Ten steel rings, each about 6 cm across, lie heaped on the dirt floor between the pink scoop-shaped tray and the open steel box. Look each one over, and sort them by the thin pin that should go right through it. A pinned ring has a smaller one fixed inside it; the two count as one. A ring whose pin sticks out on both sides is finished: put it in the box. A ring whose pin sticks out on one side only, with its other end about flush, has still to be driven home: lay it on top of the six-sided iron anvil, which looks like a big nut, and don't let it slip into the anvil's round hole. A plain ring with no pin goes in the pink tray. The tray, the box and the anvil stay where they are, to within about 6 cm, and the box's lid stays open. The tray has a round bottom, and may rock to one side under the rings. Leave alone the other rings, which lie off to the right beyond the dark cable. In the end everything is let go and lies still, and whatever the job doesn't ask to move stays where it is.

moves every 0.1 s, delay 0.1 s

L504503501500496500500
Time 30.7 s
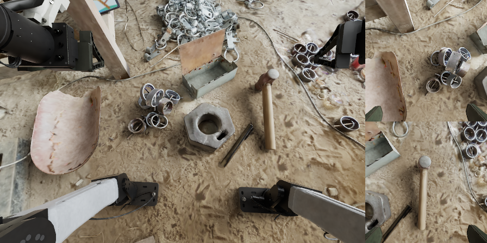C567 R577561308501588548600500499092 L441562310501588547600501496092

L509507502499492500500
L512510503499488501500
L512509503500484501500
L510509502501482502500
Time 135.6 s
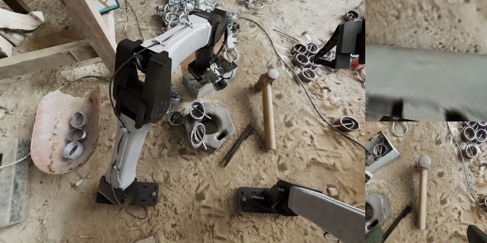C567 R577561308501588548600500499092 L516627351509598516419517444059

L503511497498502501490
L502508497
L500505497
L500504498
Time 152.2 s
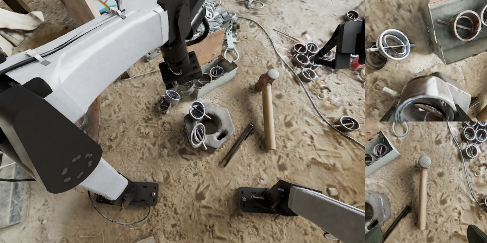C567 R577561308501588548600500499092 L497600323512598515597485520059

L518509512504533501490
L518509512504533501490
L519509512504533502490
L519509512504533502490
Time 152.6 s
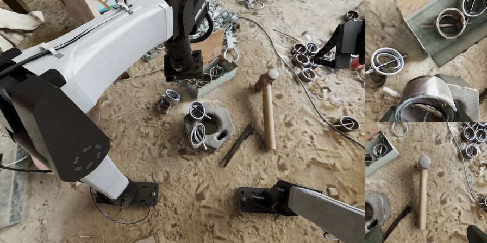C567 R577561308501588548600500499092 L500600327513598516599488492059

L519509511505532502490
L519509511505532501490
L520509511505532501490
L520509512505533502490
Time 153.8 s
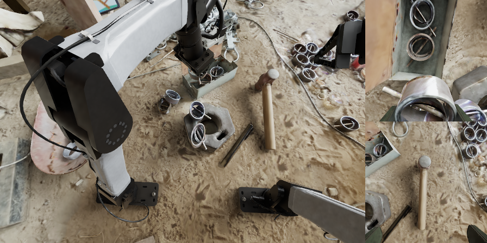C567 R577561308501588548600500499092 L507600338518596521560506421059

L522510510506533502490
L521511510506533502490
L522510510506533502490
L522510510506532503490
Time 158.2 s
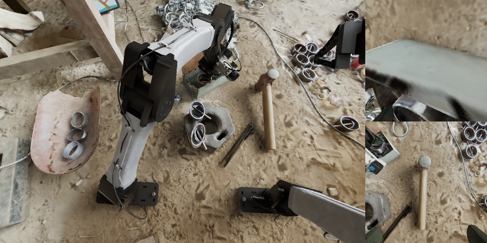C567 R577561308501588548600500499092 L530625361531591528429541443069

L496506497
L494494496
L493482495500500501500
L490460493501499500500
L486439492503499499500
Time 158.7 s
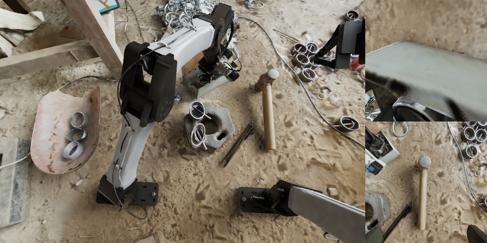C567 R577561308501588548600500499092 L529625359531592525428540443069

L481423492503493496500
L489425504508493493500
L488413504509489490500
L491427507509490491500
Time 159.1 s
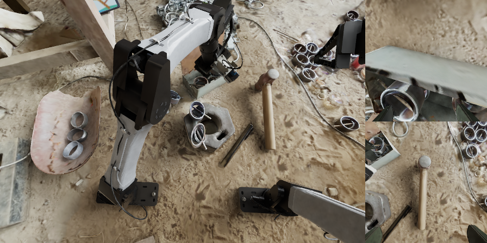C567 R577561308501588548600500499092 L525616352527595518428532439069

L483434503505485491500
L477439500502480490500
L471444495499475490500
L469450492497473491500
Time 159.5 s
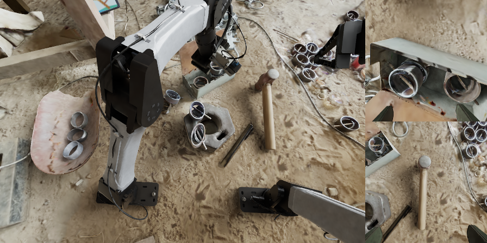C567 R577561308501588548600500499092 L520607349528594519439532428069

L470460490496472492506
L471467489495472492506
L471471489494472493500
L471470489494471493500
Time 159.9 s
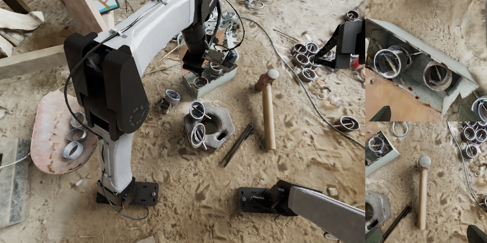C567 R577561308501588548600500499092 L513605344526595515456526414075

L471470490495471493500
L471471489495471494500
L471471489496471494505
L472472489496471495505
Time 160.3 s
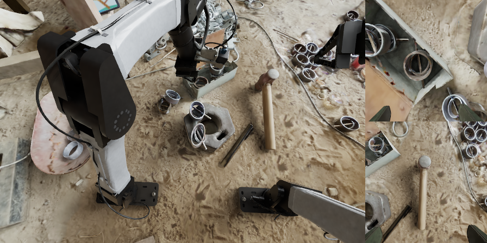C567 R577561308501588548600500499092 L505605338525596510480515403076

L472473489496471495500
L472474489496471496500
L472475489496471496500
L472476489496471497500
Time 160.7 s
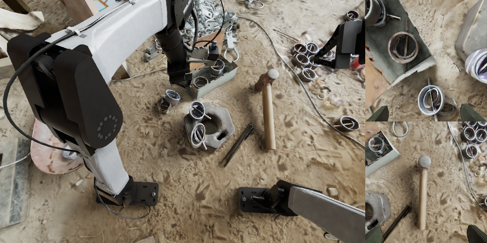C567 R577561308501588548600500499092 L496605332523597504509502400079

L472480489497471497500
L472485489497472498500
L474491491498474498505
L477496493499476499505
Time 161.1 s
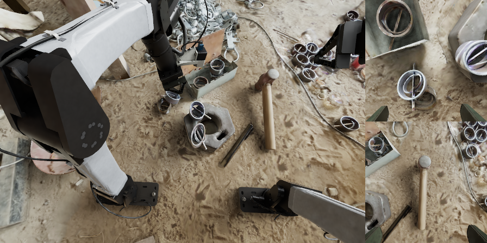C567 R577561308501588548600500499092 L489606326522598499531492405080

L483501498501481498500
L488501502504485498500
L491497505505489498500
L493493506506492498500
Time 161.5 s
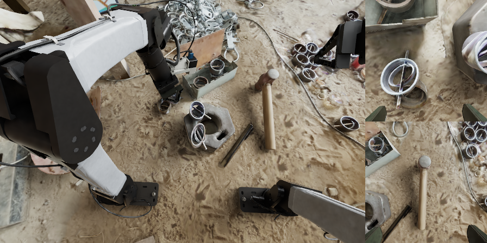C567 R577561308501588548600500499092 L484614322521598495545486412084

L495491509508494498500
L495490510508495498500
L495489510508495498500
L496488510508495498500
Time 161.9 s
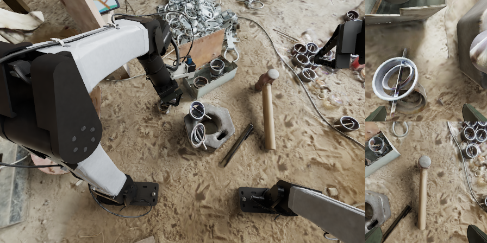C567 R577561308501588548600500499092 L484618321521598495548485413084

L495489510508496498500
L496488510508496498500
L496487511508496498500
L496484511508496498500
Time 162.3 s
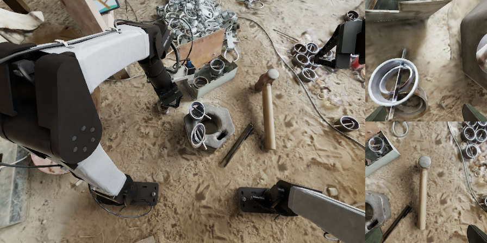C567 R577561308501588548600500499092 L484621321521598495548485414084

L496482511508496498500
L496482512508496499500
L496481512508496499500
L496481512508496499500
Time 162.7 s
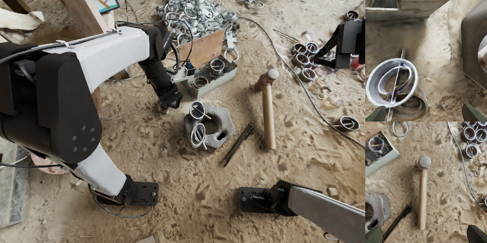C567 R577561308501588548600500499092 L484621321521598495549485414084

L497482511508497499500
L498487509506498499500
L498493506503499500500
L498497504
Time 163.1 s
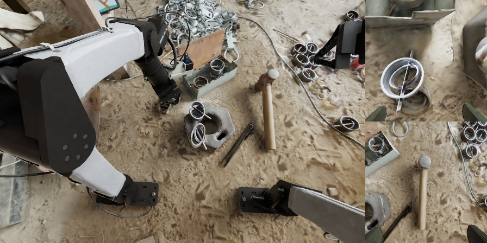C567 R577561308501588548600500499092 L483617323523597501551489415084

L499498504
L500498503
L500499502
hold
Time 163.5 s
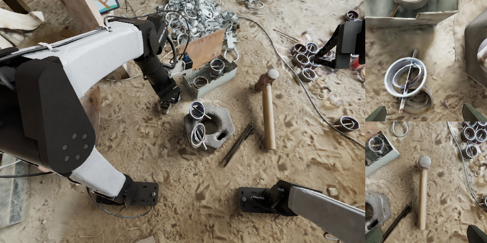C567 R577561308501588548600500499092 L483617324523597502551490415084

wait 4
L499507505501504501500
L498514510503507501500
L498525515504510502500
L497537514502511503500
L498541506499509503500
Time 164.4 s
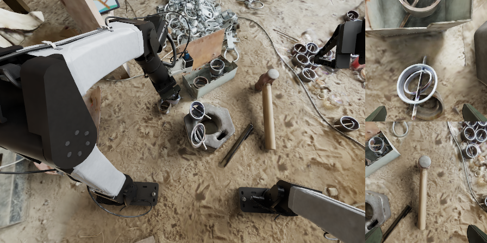C567 R577561308501588548600500499092 L483618329523597508547496412084

L499541498497507503500
L500538492496505502500
L501536490495504502500
L501528488495503502500
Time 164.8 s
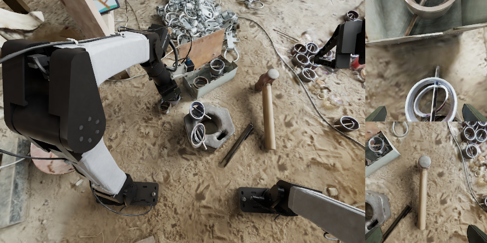C567 R577561308501588548600500499092 L483627333523597510543499410084

L500522488495503502500
L499517488495502502500
L499516489495502501500
L499516489495502501500
L500516489495502501500
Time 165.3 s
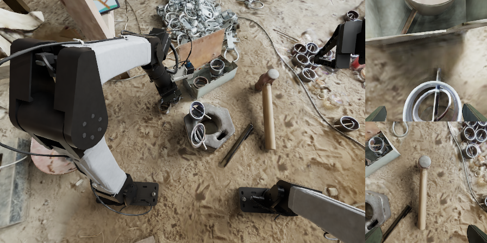C567 R577561308501588548600500499092 L483630332522597508543498410084

L500514490496502501460
L500508494498502501460
L501502498500501500460
L501502498500501500460
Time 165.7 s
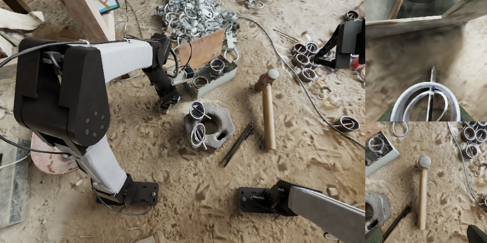C567 R577561308501588548600500499092 L482632330521598505542496409062

L501502498500501500460
L501502498500501500460
L502495499
L503489500
L504476501
L506464503
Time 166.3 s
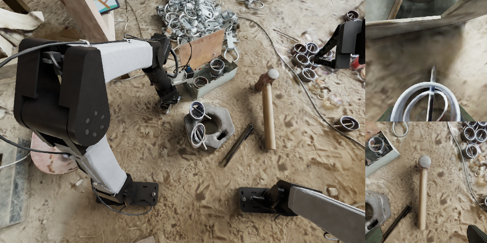C567 R577561308501588548600500499092 L482632330521598504542495409062

L507452509503500499490
L507444514506500498490
L506442513507500498490
L506441512508500497490
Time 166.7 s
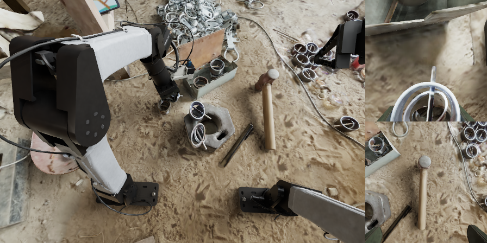C567 R577561308501588548600500499092 L483623329519598498541490409062

L506452510508500497490
L505463510509500497490
L504471507508500497490
L504474506507500498490
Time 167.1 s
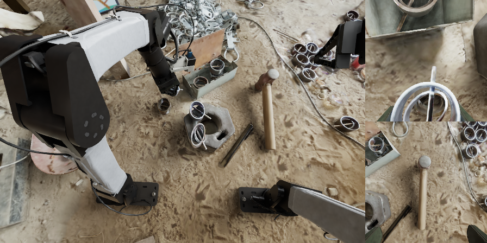C567 R577561308501588548600500499092 L483617330520598499541491409062

L504474505507500498490
L504474506507500498490
L504477505506499498490
L502485504504499498490
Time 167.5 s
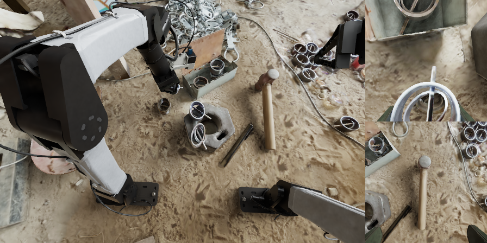C567 R577561308501588548600500499092 L484612331521598504541495409062

L501495501
hold
hold
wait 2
L498491499
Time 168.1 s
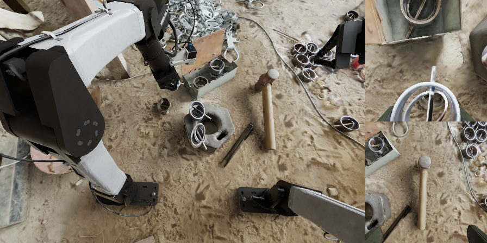C567 R577561308501588548600500499092 L484610332521598506541496409062

L496480499
L498472502502503500490
L500469506505506501490
L506473508508511502490
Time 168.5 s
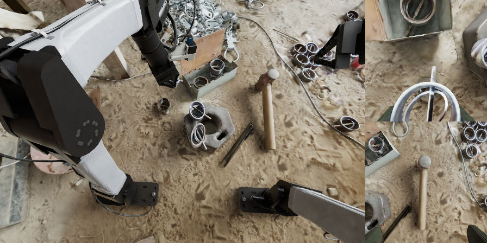C567 R577561308501588548600500499092 L484602331521598505540496409062

L511477511510516504490
L518486511511520506490
L521494513511522508490
L522504514510523510490
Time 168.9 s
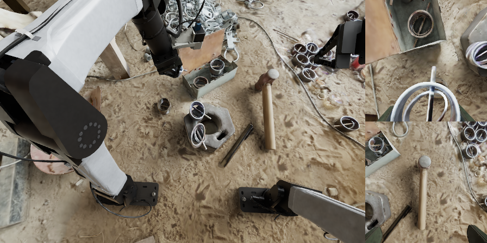C567 R577561308501588548600500499092 L489592334520597514525509404062

L522509516509523512490
L522510517510523512490
L522509518510523512490
L522507519511523513490
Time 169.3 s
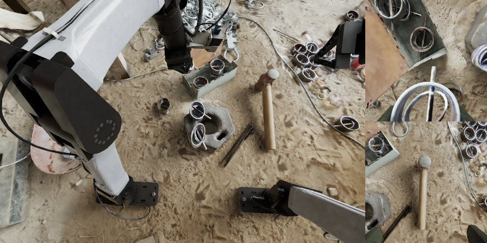C567 R577561308501588548600500499092 L498592337516597520501520402062

L522507520511523513490
L522510519510524514490
L522512519510523514490
L522516520510523516490
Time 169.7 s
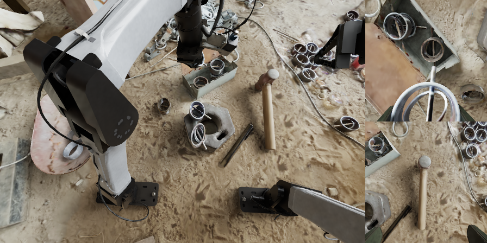C567 R577561308501588548600500499092 L507591342512595527477529407062

L522519520509523516490
L522528523508523517490
L521537524507522517490
L514546522505517516490
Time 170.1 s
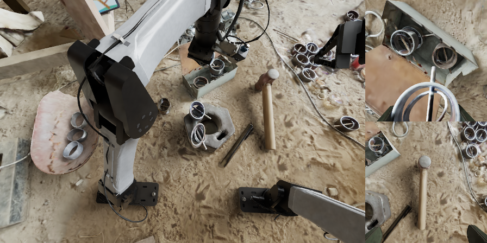C567 R577561308501588548600500499092 L516596347507594533453532418062

L508552518502513514490
L500542512500508511490
L495545507497505510490
L494546505496503509490
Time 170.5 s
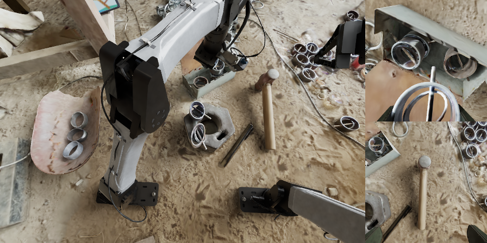C567 R577561308501588548600500499092 L519603351504593535443532424062

L494547505496502508490
L493543504496501508490
L492539503496501507490
L492535504497501507490
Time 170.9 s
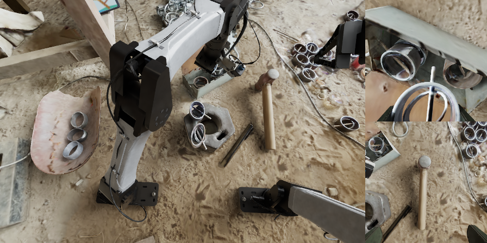C567 R577561308501588548600500499092 L519611352503594534441529424062

L492534503497501506490
L492535503496501506490
L491535502496500507490
L491534502496500506490
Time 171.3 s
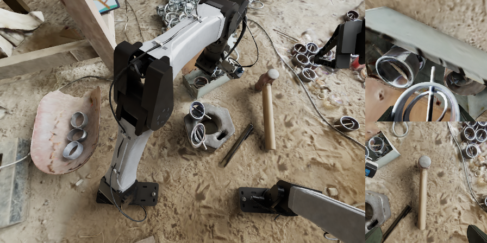C567 R577561308501588548600500499092 L520614353502594533441528424062

L492532502497500506490
L492530502497501506490
L491528501497501506490
L491527501497500506490
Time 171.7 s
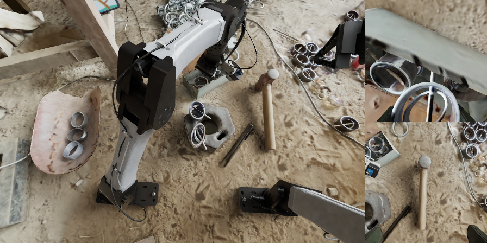C567 R577561308501588548600500499092 L520617353501595532440527424062

L491525501497500505490
L491524501497500505490
L492524501497500505490
L492524500497500505490
L492521500498500505490
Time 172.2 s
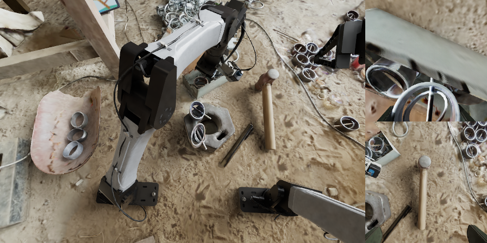C567 R577561308501588548600500499092 L520619353501595531440525424062

L493513501499500504490
L494507501
L495506500
L495506500
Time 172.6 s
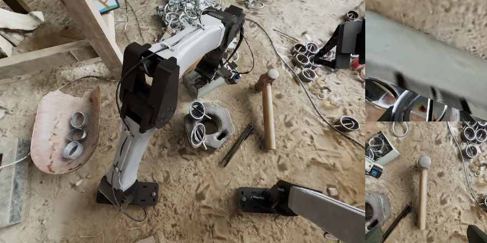C567 R577561308501588548600500499092 L519622353499595531439524424062

L495506500499500502514
L495506500499500502512
L495506500499500502510
hold
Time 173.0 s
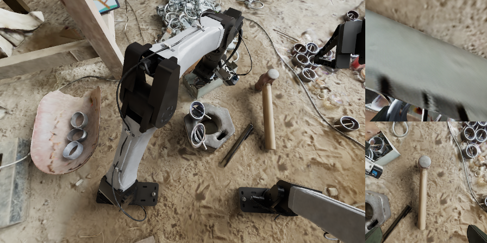C567 R577561308501588548600500499092 L518623353497595530438522424073

hold
hold
L501487497500500498500
L501475495501500498500
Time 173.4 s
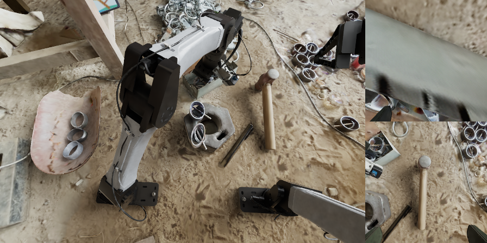C567 R577561308501588548600500499092 L518623354497595531438522424073

L502453493503500496500
L503431491506499494500
L502419492509497489500
L506425497511497488500
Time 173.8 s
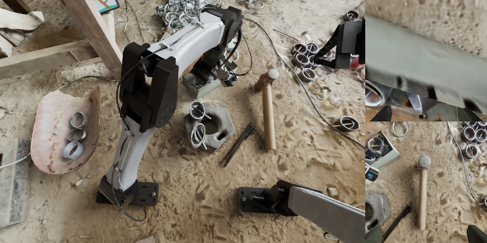C567 R577561308501588548600500499092 L515617350494596526438517423073

L502425493510495487500
L496442489506493487500
L490452487504491487500
L487461485502489486500
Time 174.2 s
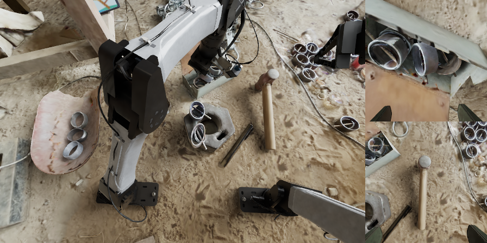C567 R577561308501588548600500499092 L513605348497595531442523422073

L487469486501489486500
L489477486500490486500
L489480485499490486500
L489481485499490486505
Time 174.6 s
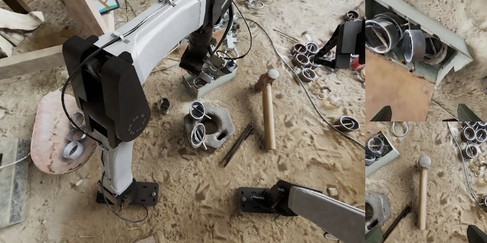C567 R577561308501588548600500499092 L505603343500596528454525415073

L489482485499489486505
L488483485499489486505
L487485484498488486500
L486486484498488486500
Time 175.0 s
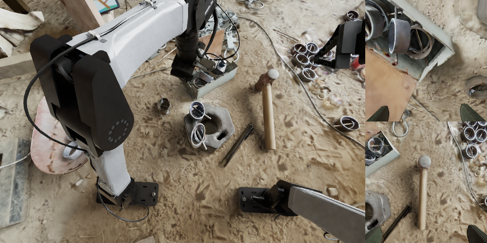C567 R577561308501588548600500499092 L497605339503597523466523409080

L485486484498487486500
L484487483497486486500
L483488482497485485500
L481490481496484485505
